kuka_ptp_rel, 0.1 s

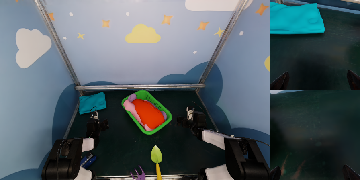R joints -4 86 32 14 -5 3, 378 -312 75, 77 4 -64, -3 -99 -11, 98. L joints 2 89 23 35 -3 -9, 376 322 67, 85 7 -53, 15 -98 10, 99. Camera -74 61 849, 70 -1 -71, -2 -100 -1

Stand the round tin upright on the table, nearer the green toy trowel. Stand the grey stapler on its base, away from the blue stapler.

R: PTP_REL {A1 -1.02, A2 -2.59, A3 -0.91, A4 -2.00, A5 1.16, A6 0.47}
L: PTP_REL {A1 2.69, A2 -4.25, A3 0.25, A4 -6.91, A5 4.07, A6 4.09}
L: GRIP(85.4)
